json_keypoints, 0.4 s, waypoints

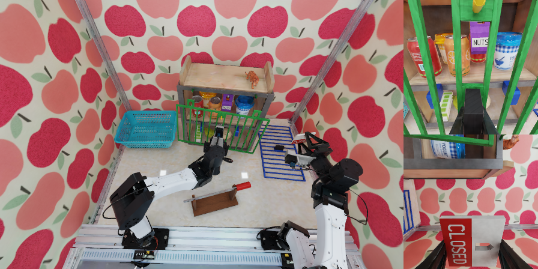R 307 -342 341, 98 19 2, -2 1 100, 61. L 377 -7 271, 99 -15 -8, -16 -99 -6, 17. Camera -94 55 867, 62 1 -78, 2 -100 0
{"right": {"points": [188.7, -364.2, 339.2, 307.2, -341.9, 300.5, 305.8, -341.3, 381.5]}, "left": {"points": [258.6, 10.7, 280.0, 374.0, -25.6, 269.5, 379.8, 10.8, 271.6]}}

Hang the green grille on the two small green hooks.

{"right": {"points": [188.8, -364.6, 338.7, 307.0, -341.8, 321.0, 306.0, -341.4, 361.4]}, "left": {"points": [274.5, -2.2, 298.7, 391.8, -29.0, 302.9, 394.7, -9.3, 302.3]}}
